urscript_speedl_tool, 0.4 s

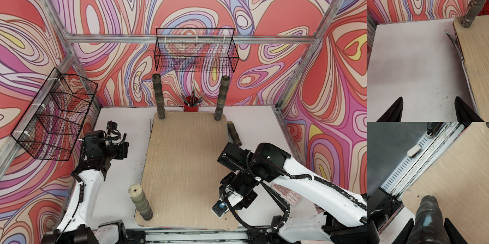R 150 653 191, -27 94 -21, -66 -2 75, 40. L -273 704 448, 6 63 77, 100 0 -9, 65. Camera 894, 0 78 63, 100 -1 0

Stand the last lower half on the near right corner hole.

speedl(in_tool([-0.005, -0.025, 0.001, 0.05, 0.00, -0.11]), a=5) # right
rq_move(160) # right
speedl(in_tool([0.000, 0.000, 0.000, 0.00, 0.00, 0.00]), a=5) # left
rq_move(69) # left
